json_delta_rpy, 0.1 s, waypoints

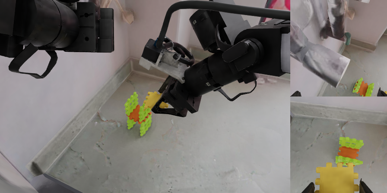R 260 26 164, 22 66 -72, 95 -30 2, 54. L 274 170 314, 84 -1 -55, -2 -100 -1, 92. Camera -67 40 494, 71 4 -70, 4 -100 -2

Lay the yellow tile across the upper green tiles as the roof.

{"right": {"position": {"x": 37.0, "y": 22.5, "z": 4.5}, "rotation": {"roll": -0.4, "pitch": 1.2, "yaw": -5.8}, "grip": 0.53}, "left": {"position": {"x": 0.2, "y": -0.2, "z": 0.3}, "rotation": {"roll": 0.0, "pitch": -0.1, "yaw": 0.0}}}
